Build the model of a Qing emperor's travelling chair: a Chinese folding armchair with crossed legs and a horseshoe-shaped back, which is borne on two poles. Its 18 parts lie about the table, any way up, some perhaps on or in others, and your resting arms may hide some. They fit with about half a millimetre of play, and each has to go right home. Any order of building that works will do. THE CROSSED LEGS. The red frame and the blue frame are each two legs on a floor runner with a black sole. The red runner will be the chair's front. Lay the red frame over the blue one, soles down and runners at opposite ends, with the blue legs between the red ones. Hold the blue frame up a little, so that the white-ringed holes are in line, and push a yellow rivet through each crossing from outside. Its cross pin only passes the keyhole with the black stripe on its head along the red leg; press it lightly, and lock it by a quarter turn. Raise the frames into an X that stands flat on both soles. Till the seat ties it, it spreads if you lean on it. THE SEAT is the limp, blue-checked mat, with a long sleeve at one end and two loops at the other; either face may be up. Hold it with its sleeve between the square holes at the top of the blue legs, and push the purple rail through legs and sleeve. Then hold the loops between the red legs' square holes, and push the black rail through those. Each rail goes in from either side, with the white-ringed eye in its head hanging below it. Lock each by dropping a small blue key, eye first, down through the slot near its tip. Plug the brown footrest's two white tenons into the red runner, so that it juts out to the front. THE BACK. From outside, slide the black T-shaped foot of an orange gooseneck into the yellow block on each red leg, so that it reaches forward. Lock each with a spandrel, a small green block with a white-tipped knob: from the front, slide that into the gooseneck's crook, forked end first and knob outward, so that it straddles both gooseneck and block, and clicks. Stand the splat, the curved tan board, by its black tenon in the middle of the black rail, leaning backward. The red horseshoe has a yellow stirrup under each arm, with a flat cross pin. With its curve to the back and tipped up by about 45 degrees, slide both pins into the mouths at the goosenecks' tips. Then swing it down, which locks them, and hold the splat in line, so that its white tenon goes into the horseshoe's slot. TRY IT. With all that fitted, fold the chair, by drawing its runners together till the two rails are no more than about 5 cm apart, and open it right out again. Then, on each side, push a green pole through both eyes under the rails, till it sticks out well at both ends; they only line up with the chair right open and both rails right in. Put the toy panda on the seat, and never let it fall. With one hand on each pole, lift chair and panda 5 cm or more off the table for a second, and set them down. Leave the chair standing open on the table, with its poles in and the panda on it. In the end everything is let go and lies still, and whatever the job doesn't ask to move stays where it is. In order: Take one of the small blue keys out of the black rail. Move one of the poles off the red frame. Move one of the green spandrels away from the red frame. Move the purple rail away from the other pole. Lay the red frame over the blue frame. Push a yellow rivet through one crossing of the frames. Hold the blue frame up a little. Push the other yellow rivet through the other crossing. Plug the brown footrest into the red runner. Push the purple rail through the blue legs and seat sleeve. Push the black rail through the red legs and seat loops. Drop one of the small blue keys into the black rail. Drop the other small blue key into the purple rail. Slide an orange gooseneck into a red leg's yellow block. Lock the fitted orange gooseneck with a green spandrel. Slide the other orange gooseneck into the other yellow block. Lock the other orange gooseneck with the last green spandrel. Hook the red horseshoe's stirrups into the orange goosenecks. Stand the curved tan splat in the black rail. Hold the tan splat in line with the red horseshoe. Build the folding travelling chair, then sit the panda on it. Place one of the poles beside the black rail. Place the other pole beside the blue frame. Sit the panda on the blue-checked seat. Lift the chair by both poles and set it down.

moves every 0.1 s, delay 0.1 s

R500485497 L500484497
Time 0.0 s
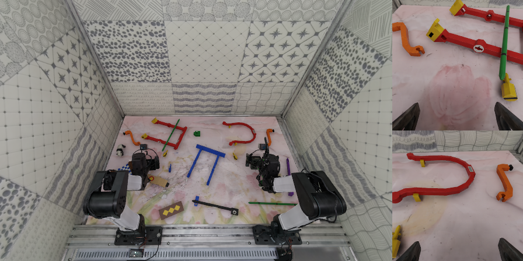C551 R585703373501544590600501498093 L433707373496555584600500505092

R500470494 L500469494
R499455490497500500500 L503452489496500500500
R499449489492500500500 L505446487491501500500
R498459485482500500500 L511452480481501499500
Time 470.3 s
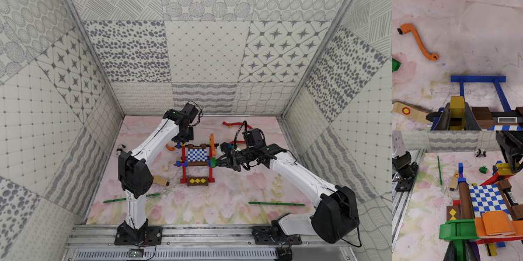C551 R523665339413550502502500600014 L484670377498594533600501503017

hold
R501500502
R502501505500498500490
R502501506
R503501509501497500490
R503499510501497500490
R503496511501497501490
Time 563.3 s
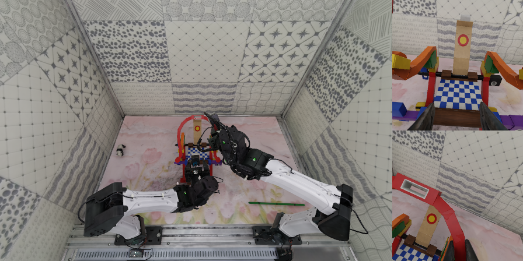C551 R519630363475526593590470532014 L501663344496518598600492505056

R499527501479497495490
R500525503479497496490
R500525502479497496490
R500525500479497496490
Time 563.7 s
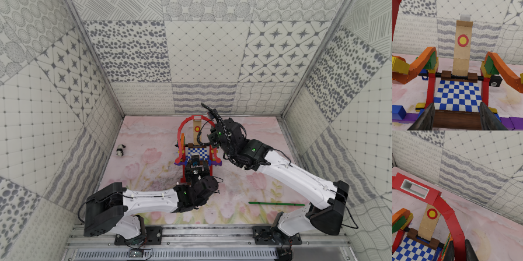C551 R519633366475540588590475537014 L501663344496518598600492505056

R500525499479497496490
R501524499480497496490
R501523498480497497490
R500514504485498498490
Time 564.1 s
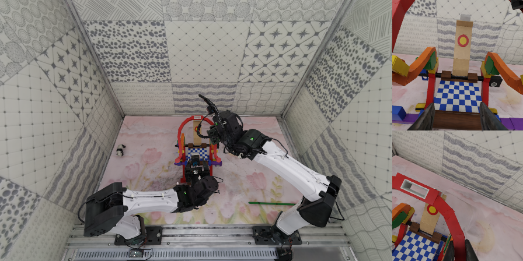C551 R519636368475553581589480540014 L501663344496518598600492505056

R499505510491500500490
R499502507495500500490
R499501503
hold
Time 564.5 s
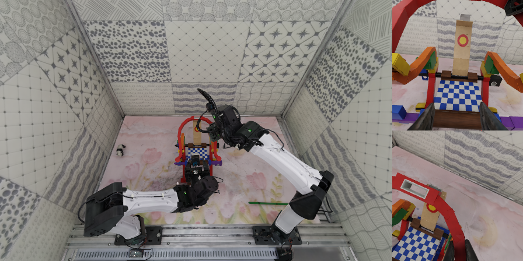C551 R519638370475561575589484543014 L501663344496518598600492505056

R500499502
R499499502
R499499502
R500498502
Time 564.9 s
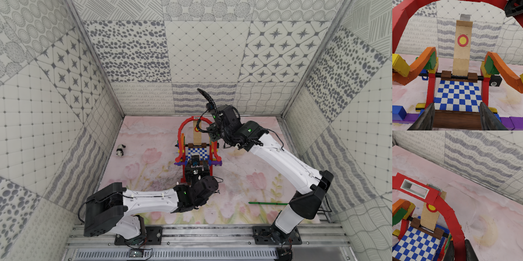C551 R519638370475561575589484543014 L501663344496518598600492505056

R500498502
R499498502
R499498502
R500498501
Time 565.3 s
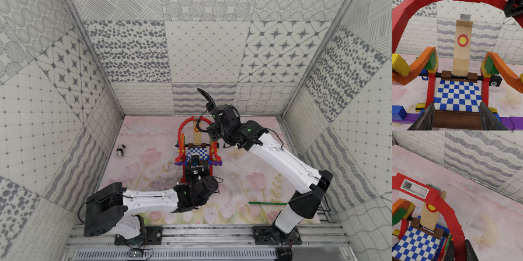C551 R519638371475562574589484543014 L501663344496518598600492505056

R500498501
R500498501
R500498501 L501494514499501502500
R500498501 L502488527497502504500
R500498501 L503486531497502504500
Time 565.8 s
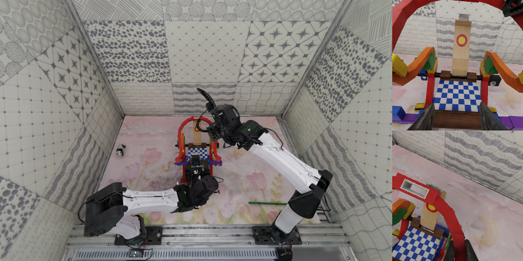C551 R519638371475562574589484543014 L501663345497518598600492504056

R500498501 L503486535496502505500
R500498501 L504492534495503507500
R500498501 L503497527495503508500
L501502525496503507500
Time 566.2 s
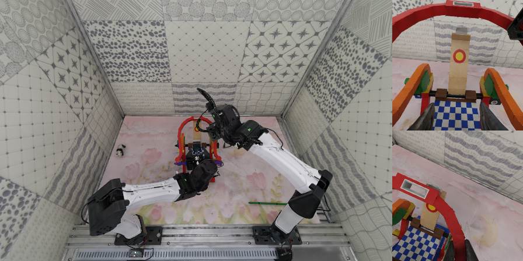C551 R519638371475562574589484543014 L502657356497520598600493505056

L501506523497503506500
L500507524497502505500
L501503518498502503500
L501499515
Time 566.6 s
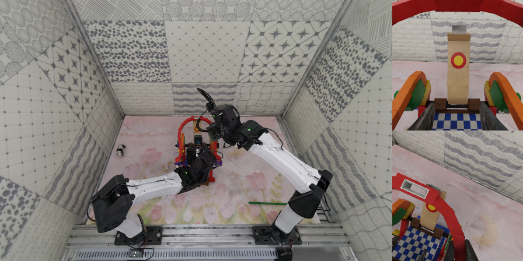C551 R519638371475562574589484543014 L502659363497524597600499503056

L501499514
L500500515
L499501515
L499500514
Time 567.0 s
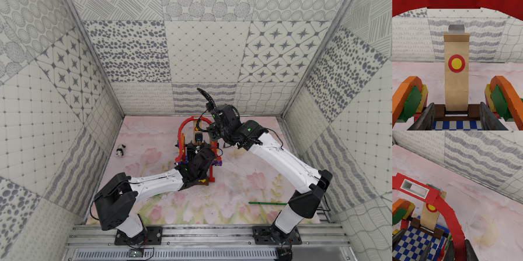C551 R519638371475562574589484543014 L503660366498525597600500502056

L499498513
L499498513
L499498511
L499498509
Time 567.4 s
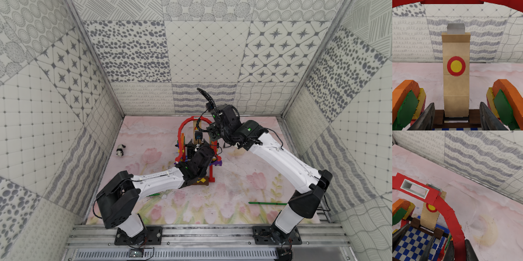C551 R519638371475562574589484543014 L503660369498525597600500502056

L499497506
L499496505
L499496505
L498497505
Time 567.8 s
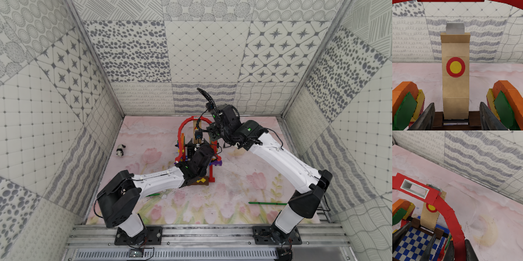C551 R519638371475562575589484543014 L503660370499525597600500501056

L498498504
L499499503
hold
hold
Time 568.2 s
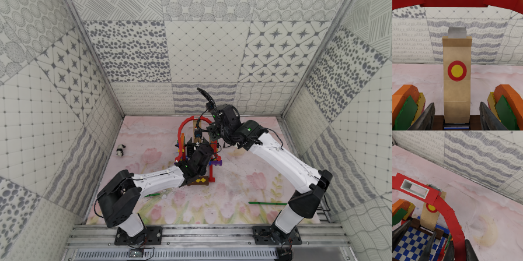C551 R519638371475562575589484542014 L502660371498524597600499502056

hold
hold
L499502507
L499503513
L499504516
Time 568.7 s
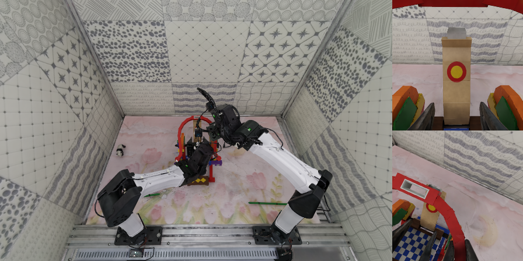C551 R519638371475562575589484542014 L502660372498524597600500502056

L501503513
L502501508
L503500506
L502500507
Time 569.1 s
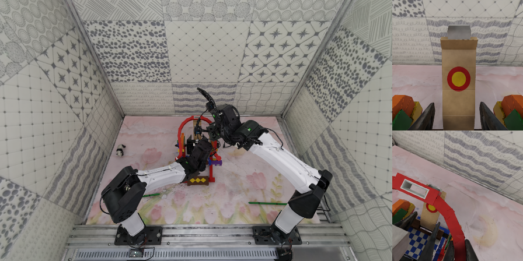C551 R519638371475562575589484542014 L502661376497525597600500503056

L501501508
L501502509
L501501508
L502500505
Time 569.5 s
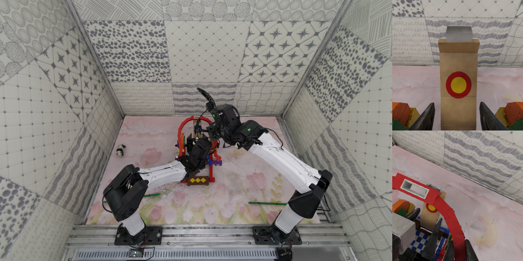C551 R519638371476562575589484542014 L502662379498524597600500502056

L501499502
hold
hold
L500500500500500500460
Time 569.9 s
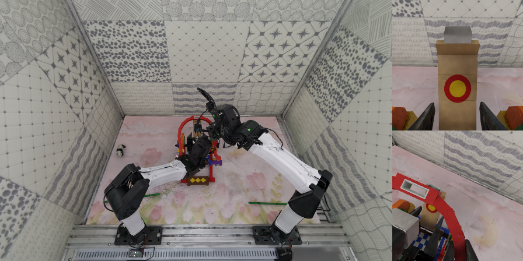C551 R519638371476562575589484542014 L502662380498524597600500502056

L500500500500500500460
L500500500500500500460
L500500500500500500461
L500500500500500500461
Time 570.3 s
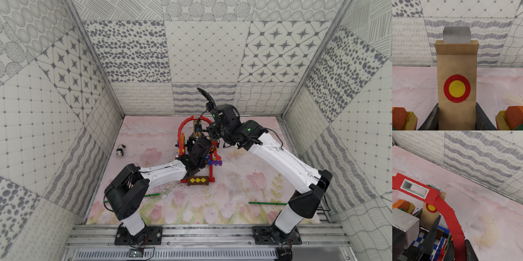C551 R519638371476562575589484542014 L502662380498524597600500502040

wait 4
R500503499497500500490 L500499497
R501507498495500500490 L500498495
R501510496492499499490 L499498495
R502513495490499499490 L499498495
R502513494491499499490 L499498495
